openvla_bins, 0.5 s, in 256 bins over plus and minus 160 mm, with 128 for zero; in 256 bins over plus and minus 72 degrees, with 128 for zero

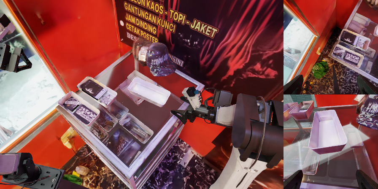R 166 48 774, -77 -20 60, 58 -63 52, 91. L -392 -98 525, 10 9 99, 98 17 -12, 92. Camera 928, 0 -56 -83

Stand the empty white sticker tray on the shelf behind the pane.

117 121 136 128 127 127 255 128 128 128 128 128 128 254
